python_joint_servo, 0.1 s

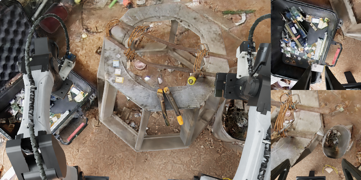R joints -14 77 99 -84 -7 -11, 276 -257 410, 48 0 -88, -2 -100 -1, 93. L joints 11 91 79 -70 -4 35, 304 283 253, 13 9 -99, -38 -91 -14, 26. Camera -45 7 1096, 39 2 -92, 4 -100 0
right.servo_j([-0.240, 1.349, 1.733, -1.470, -0.118, -0.191])
right.gripper.move(0.093)
left.servo_j([0.201, 1.586, 1.386, -1.221, -0.066, 0.610])
left.gripper.move(0.026)

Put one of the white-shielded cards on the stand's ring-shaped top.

left.servo_j([0.029, 1.459, 1.563, -1.429, 0.018, 0.311])
left.gripper.move(0.022)
